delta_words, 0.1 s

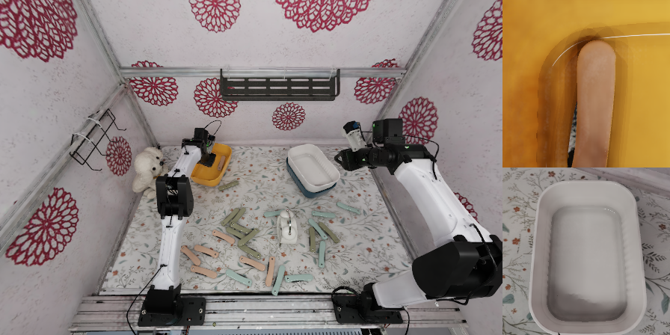R 323 521 484, -25 71 65, 93 0 36, 35. L -222 763 679, -4 88 47, 94 20 -28, 32. Camera 792, 0 77 64, 100 -1 0

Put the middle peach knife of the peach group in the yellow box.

R right 0 open 1 L right 2 up 80 near 20 tipaway 4 ccw 3 tipright 1 close 1
